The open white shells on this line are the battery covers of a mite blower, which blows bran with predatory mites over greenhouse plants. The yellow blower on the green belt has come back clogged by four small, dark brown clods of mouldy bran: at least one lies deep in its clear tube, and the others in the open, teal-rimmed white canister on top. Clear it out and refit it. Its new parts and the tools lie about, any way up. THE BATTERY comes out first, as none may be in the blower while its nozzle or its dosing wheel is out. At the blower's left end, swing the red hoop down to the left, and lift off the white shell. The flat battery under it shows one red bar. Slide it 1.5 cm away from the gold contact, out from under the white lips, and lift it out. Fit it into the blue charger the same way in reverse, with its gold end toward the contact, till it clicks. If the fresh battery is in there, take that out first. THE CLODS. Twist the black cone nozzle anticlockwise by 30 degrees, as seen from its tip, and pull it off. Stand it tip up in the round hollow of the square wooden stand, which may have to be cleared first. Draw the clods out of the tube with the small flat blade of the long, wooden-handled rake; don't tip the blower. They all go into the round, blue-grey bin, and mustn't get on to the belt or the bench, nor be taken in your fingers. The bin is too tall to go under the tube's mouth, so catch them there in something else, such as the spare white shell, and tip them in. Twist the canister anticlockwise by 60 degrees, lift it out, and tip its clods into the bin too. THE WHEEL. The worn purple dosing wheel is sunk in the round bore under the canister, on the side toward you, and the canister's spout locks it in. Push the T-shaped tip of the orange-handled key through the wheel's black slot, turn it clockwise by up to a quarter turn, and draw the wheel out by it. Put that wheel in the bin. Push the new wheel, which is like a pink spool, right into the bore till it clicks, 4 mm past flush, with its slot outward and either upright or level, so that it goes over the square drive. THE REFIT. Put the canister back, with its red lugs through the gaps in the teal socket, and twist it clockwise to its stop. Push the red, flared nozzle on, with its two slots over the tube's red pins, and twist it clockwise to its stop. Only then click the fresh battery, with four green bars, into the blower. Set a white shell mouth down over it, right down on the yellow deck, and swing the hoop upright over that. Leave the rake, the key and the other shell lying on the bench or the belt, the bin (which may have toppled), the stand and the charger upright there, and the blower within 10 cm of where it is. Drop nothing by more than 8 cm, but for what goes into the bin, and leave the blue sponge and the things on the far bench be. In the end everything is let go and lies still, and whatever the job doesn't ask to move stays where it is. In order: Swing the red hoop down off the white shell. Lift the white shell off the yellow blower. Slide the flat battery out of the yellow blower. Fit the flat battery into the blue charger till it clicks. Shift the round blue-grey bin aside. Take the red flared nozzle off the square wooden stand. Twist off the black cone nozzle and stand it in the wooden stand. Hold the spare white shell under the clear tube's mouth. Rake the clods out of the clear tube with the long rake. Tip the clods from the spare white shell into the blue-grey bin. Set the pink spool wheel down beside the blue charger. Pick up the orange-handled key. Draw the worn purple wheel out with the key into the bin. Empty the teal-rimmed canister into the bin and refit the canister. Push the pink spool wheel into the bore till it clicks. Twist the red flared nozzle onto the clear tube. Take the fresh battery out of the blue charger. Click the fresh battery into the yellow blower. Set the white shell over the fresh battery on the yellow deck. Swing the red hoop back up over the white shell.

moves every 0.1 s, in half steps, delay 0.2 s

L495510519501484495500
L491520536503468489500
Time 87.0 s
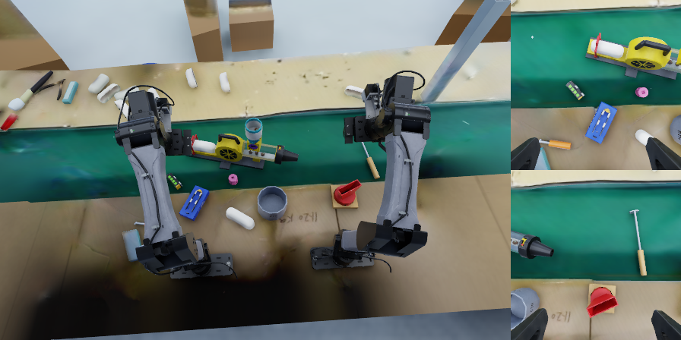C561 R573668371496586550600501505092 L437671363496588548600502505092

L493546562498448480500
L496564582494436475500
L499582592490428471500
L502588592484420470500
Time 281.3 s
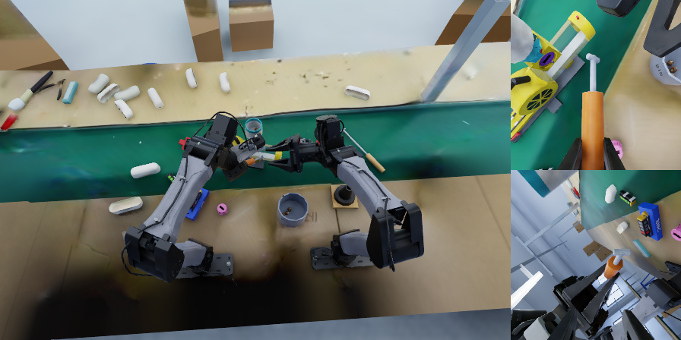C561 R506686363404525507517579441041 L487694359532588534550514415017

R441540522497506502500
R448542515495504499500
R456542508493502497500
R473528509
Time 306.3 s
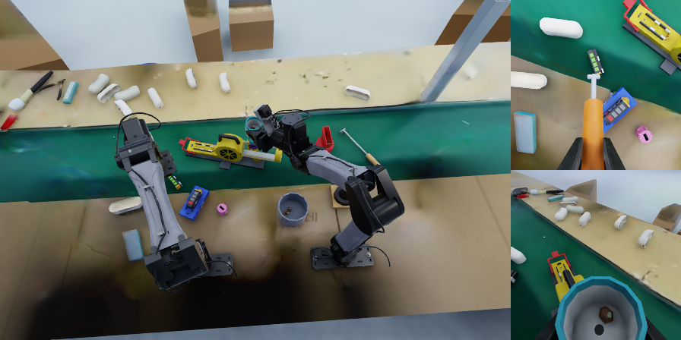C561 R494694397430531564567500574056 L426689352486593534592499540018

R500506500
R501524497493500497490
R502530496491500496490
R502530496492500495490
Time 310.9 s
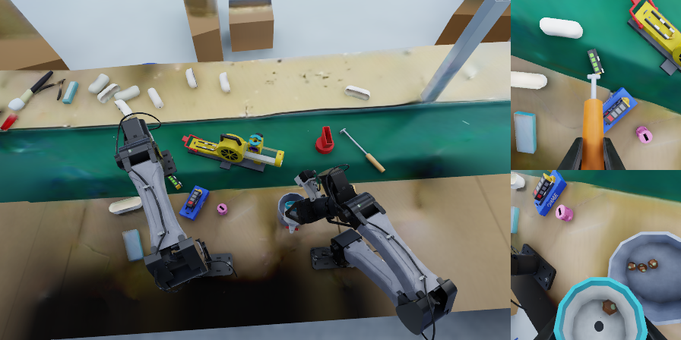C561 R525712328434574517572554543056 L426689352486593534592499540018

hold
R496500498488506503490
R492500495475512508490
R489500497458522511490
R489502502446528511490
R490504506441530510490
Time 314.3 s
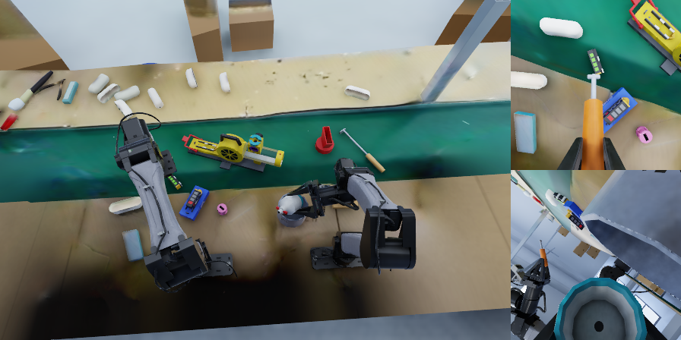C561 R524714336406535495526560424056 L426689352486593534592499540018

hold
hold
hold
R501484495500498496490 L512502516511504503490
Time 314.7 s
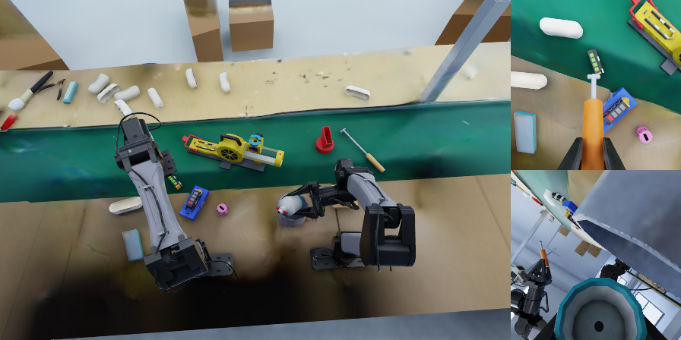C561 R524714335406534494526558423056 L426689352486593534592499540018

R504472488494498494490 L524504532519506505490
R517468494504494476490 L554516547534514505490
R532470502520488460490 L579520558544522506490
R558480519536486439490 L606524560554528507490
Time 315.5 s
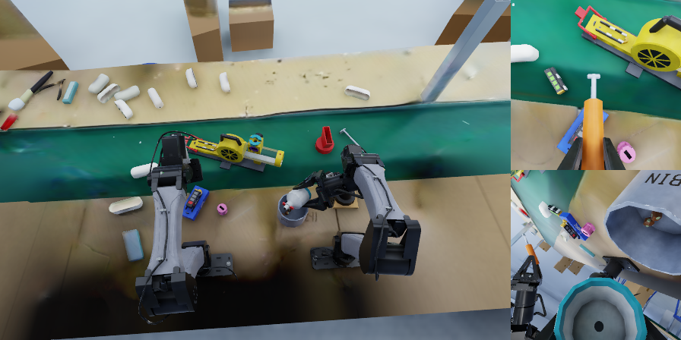C561 R530706338415553496541560432056 L444698358492584554598496520018

R642502557546486409490 L644504553574534491490
R651490556542482407490 L641498548573534489490
R656480558539482406490 L635492545572534487490
R661464557536480404490 L605490547557526489490
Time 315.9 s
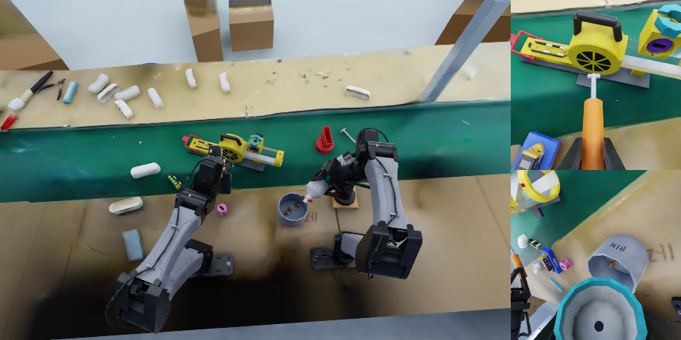C561 R548704348445582511569553451056 L471711362511567573599496488018

R664452555533480403490 L582496544543522493490
R657440552530482407490 L548494546526510496490
R652432551526486412490 L529498541513506499490
R623440545523492430490 L519486531512502497490
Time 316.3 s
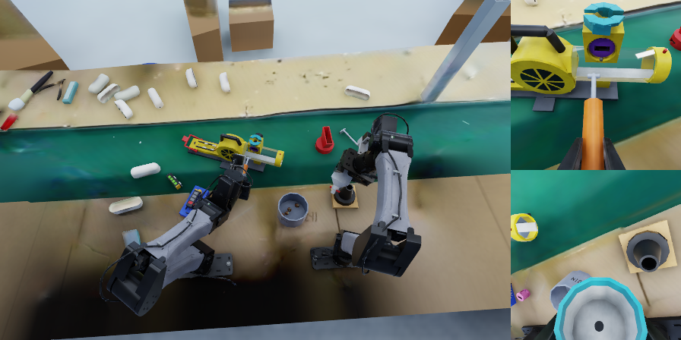C561 R568698355478595524589529465056 L486719366524554580596499472018

R595448538519498446490 L517476520511502496490
R568464531517502462490 L516464519515502493490
R552470532516504472490 L513464518515502493490
R545474532516504476490 L512466516513502494490
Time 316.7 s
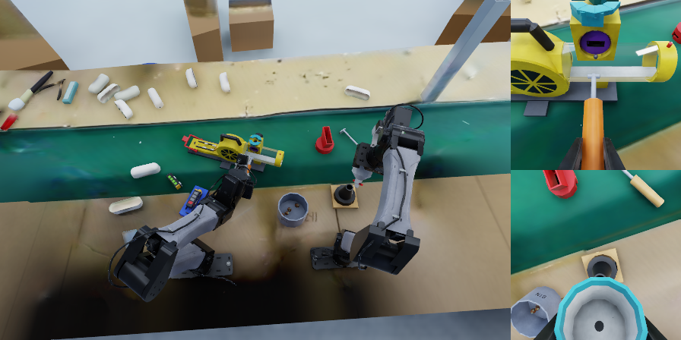C561 R580692358499596529596509473056 L488723368524556580596501471018

R540474532514506477490 L512466516513502494490
R538472533515506479490 L511470514511502496490
R538472533515506479490 L508478509508502498490
R532476530515506482490 L505490504
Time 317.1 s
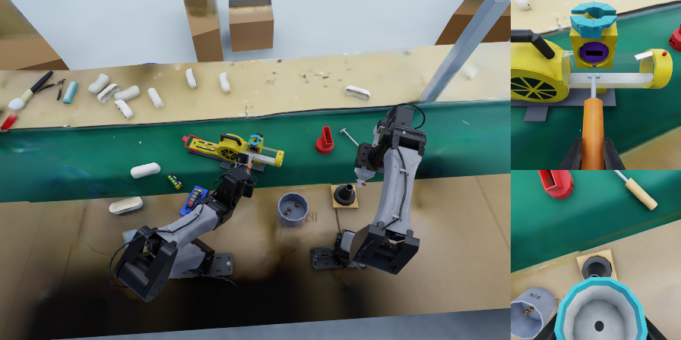C561 R582691357502596529596507473056 L489720369525552581596500471018

R526484524512504486490
R518490517508502490490
R509492511506502494490
R504496507
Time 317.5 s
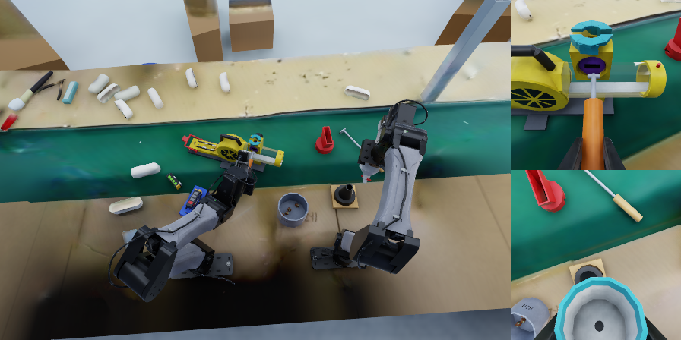C561 R585689360509594533596501472056 L489718370526550583595500470018

hold
hold
hold
hold
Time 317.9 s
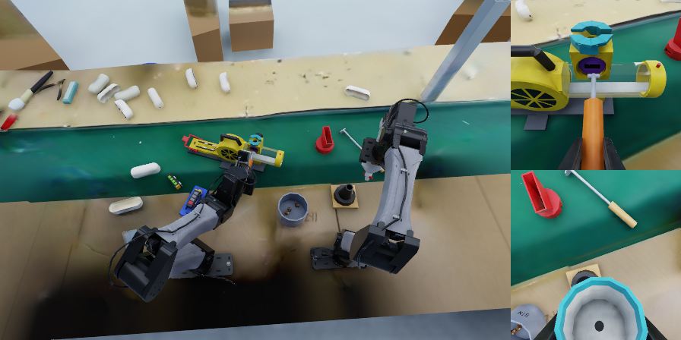C561 R586688362511593535596499471056 L489718370526550583595500470018

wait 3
L502496508503500498490
L505492516507500496490
L504498519507500496490
L501504518
L498502513
L497500507
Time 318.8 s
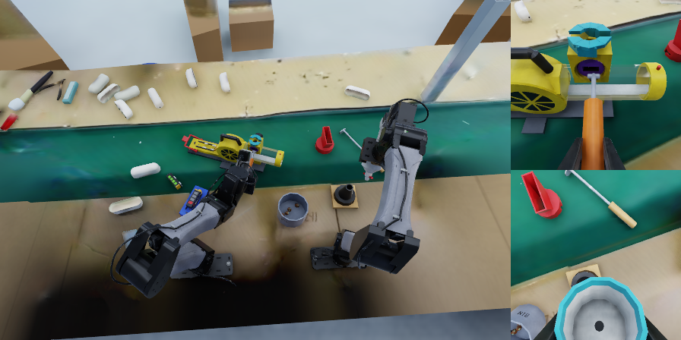C561 R586688362511593535596499471056 L490718371526549583595500470018

hold
L497504499
L497506499
L497506499
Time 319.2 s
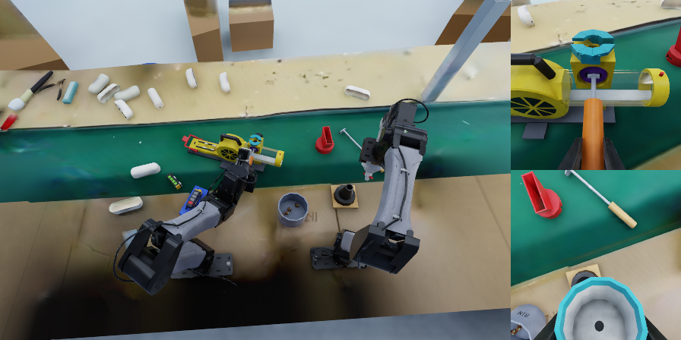C561 R586688362511593535596499471056 L490718373526547585596500471018

L498508497
L498508497
L498506497
L501506497
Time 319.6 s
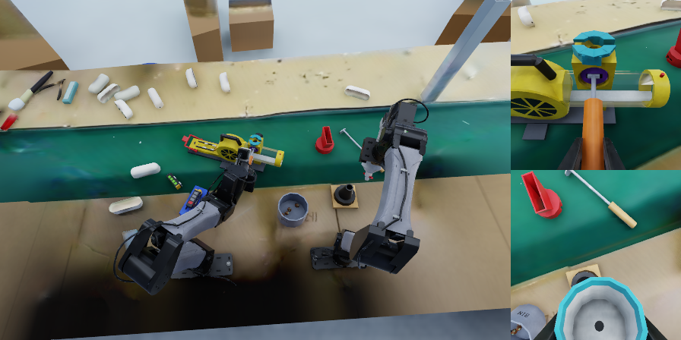C561 R586688362511593535596499471056 L490718373526546585596500471018

L501506497
L501506497
L501506497
L501504497
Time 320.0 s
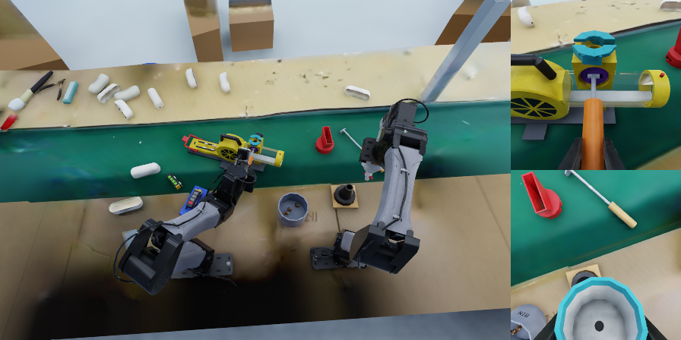C561 R586688362511593535596499471056 L490718373526546585596499471018

L501504497
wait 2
L500504500
L501504502
L502504503
L503504505
L504502507
L503502510
L503502510
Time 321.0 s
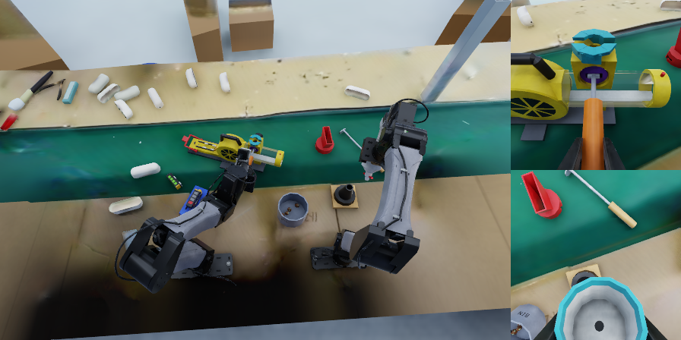C561 R586688362511593535596499471056 L490718374527546585596499471018

L502502511
L503502512
L503500512495500503490
L503502512495500503490
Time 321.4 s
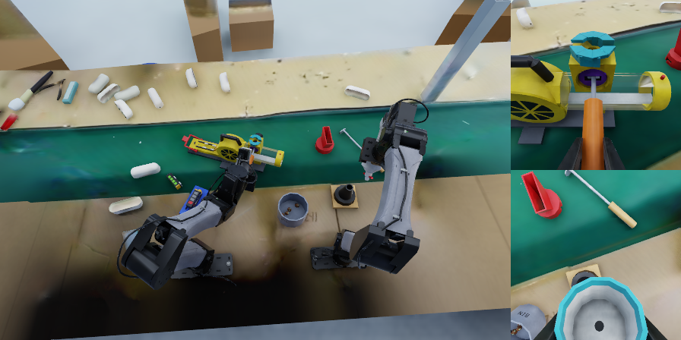C561 R586688362511593535596499471056 L491719375527545585596499470018

L501502513495500503490
L499502510495500503490
L500502507
L500500500500500500490
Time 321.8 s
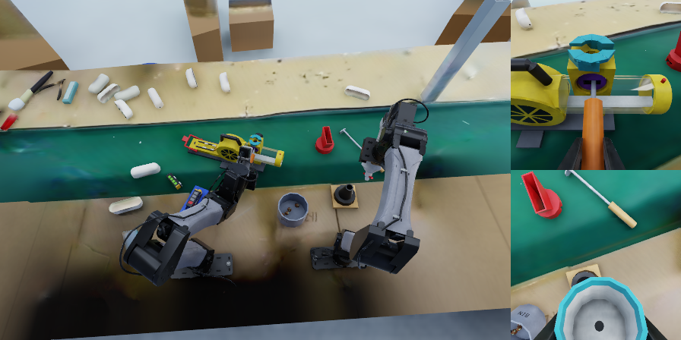C561 R586688362511593535596499471056 L491719376527545585596499470018

hold
L499500498
L498500497
hold
L488498500506496517490
L478496502512492535490
L476494503519490554490
L478492502521488567490
L480490502522488571490
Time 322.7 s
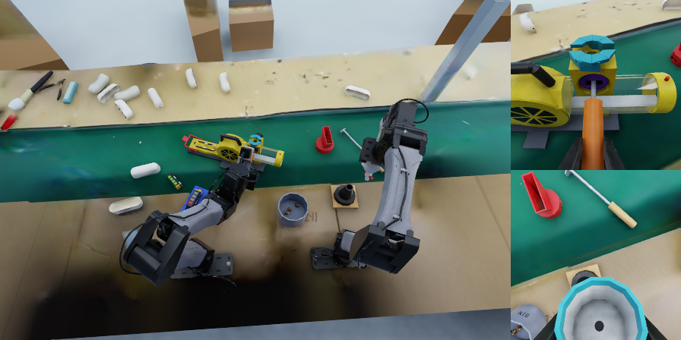C561 R586688362511593535596499471056 L490718376523544587595507471018

L481482507524488572490
L482480509526488571490
L485476509526488571490
L486472508527486568490
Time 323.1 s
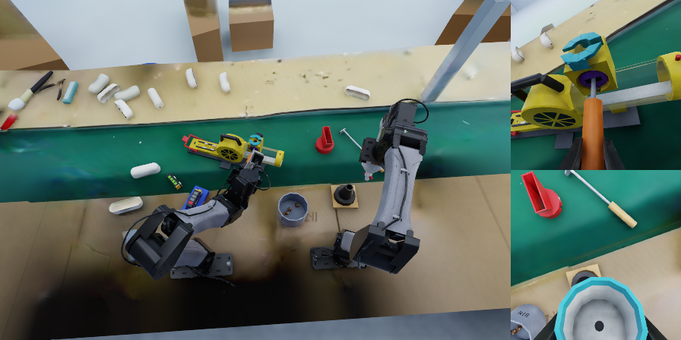C561 R586688362511593535596499471056 L490719375510540591588540473018

L488468507529486567490
L490470506528488565490
L490470503527488561490
L490480499521490550490
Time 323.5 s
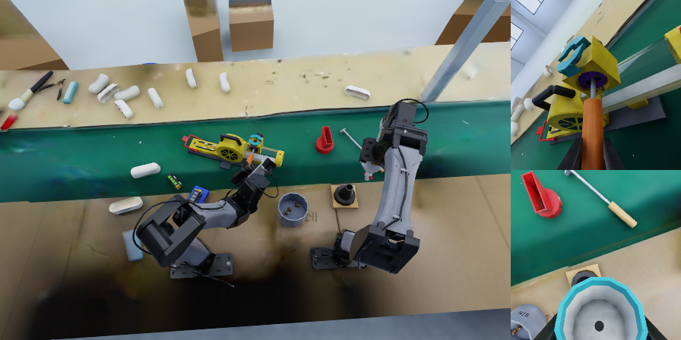C561 R586688362511593535596499471056 L490719375497532595569570479018

L489492497515490540490
L486496488510490524490
L485500479504492511490
L482500471503492505490
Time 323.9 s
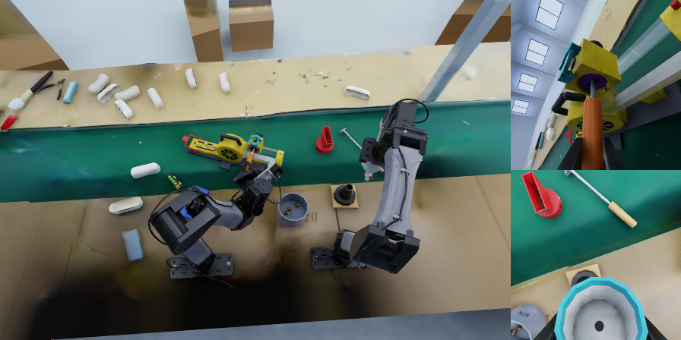C561 R586688362511593535596499471056 L490719376490523597549586485018

L481500469500492504490
L479500466499494503490
L478502467499494503490
L476502468499492503490
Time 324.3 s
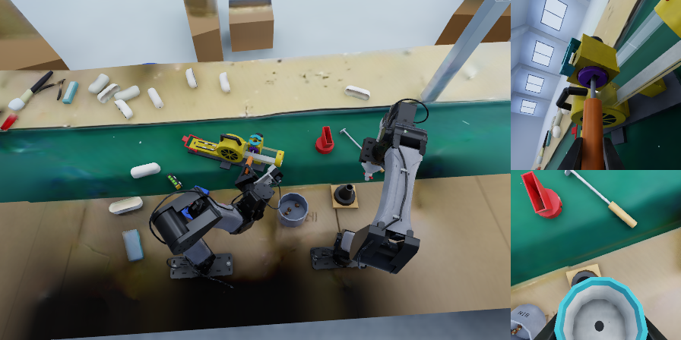C561 R586688362511593535596499471056 L490719373489520597547588487017

L476502468499492503490
L481498469500492500490
L481498469500494500490
L484498477500494500490
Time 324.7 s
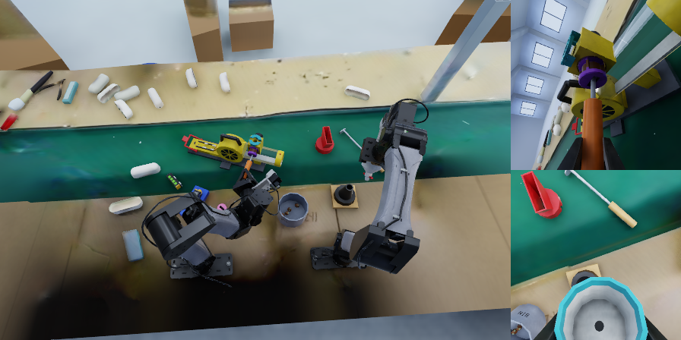C561 R586688362511593535596499471056 L488719368490520597546588486018

L482500485499492503490
L483500491499490503490
L486500492499492503490
L487498494501492502490
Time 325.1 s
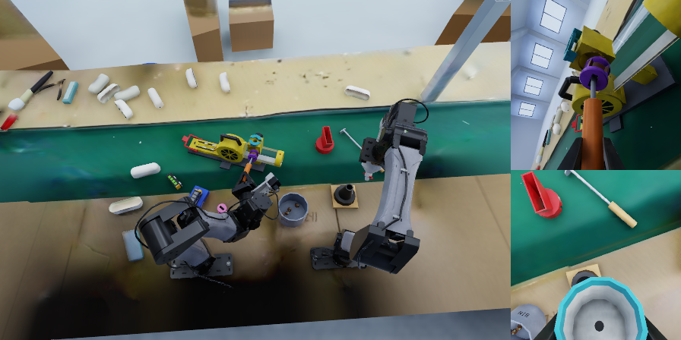C561 R586688362511593535596499471056 L488719366491521597547587486018

L487496494501492502490
L490496495501494502490
L492498498
L497500499
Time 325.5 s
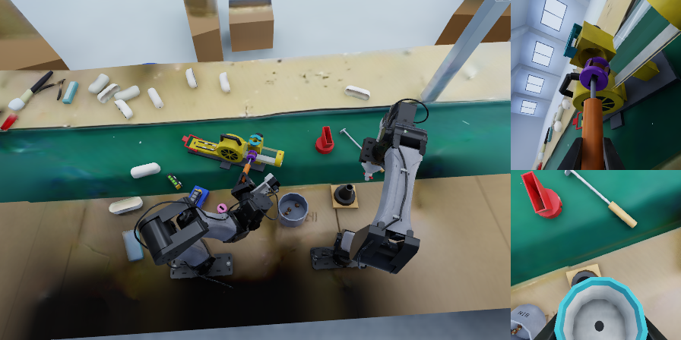C561 R586688362511593535596499471056 L487719365489520597546588487018

L498500501
L500500500
hold
hold
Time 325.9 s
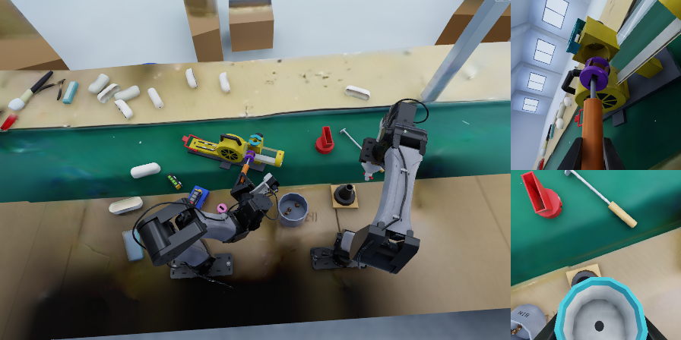C561 R586688362511593535596499471056 L486719365487520597546588488018

hold
L494500490494500506490
L487502478489502516490
L506492459484514519490
L524484446480526521490
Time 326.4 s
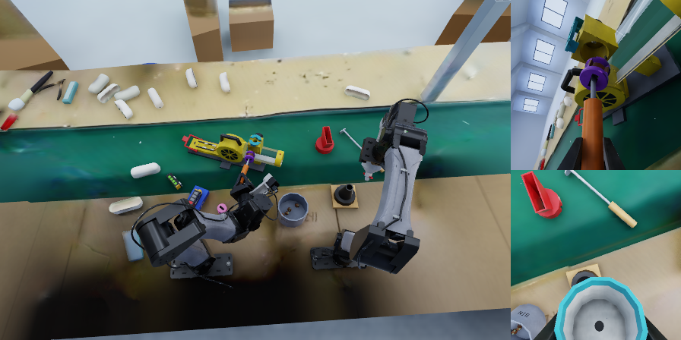C561 R586688362511593535596499471056 L486719364487521597545589487018

L554484423480542517490
L574486406480554514490
L585504388480566514490
L584516380480570514490
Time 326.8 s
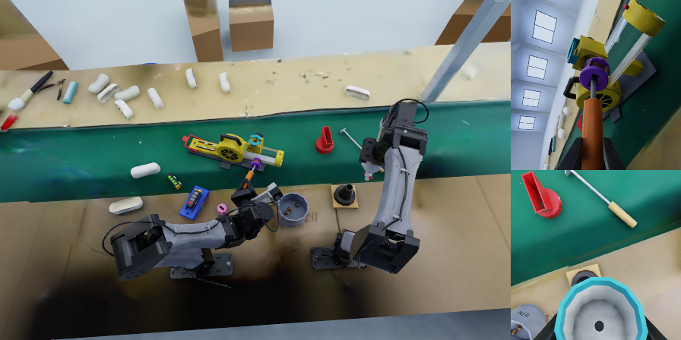C561 R586688362511593535596499471056 L491714354502525597538589476018

L568534377475568520490
L555548378468566529490
L528532418453540538490
L504510453440514543490
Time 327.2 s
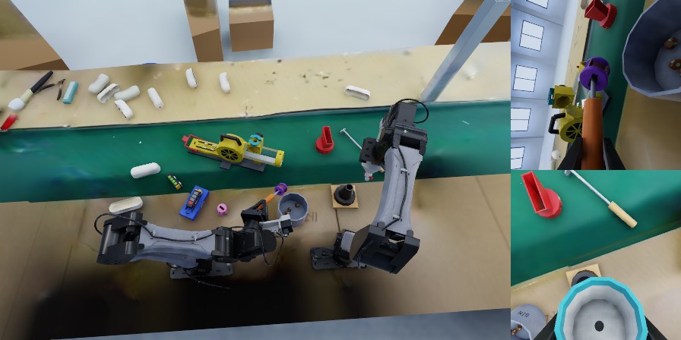C561 R586688362511593535596499471056 L505715334536535586519588457017

L500486481436492541490
L496486489434484542490
L491496489432480543490
L490498487431476541490
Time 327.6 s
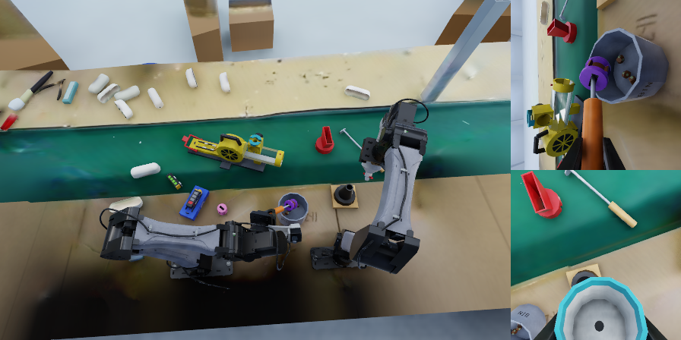C561 R586688361511593535596499471056 L511712327537559572503576436018

L492496486432472538490
L492496484431468537490
L491496485433466536490
L489494486432462534490
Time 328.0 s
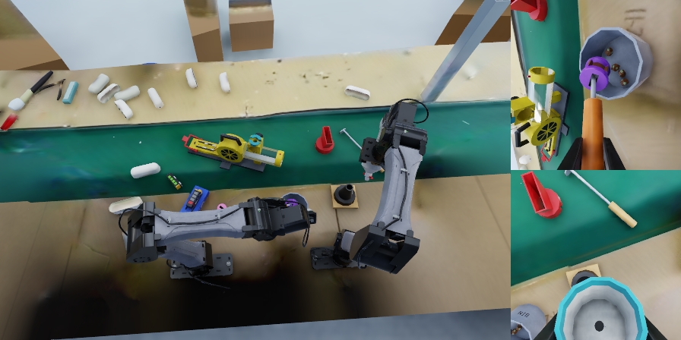C561 R586688361511593535596499471056 L514706329518582555503555417018

L490496487435462532490
L494494490439462530490
L501498497451470523490
L508502505463476515490
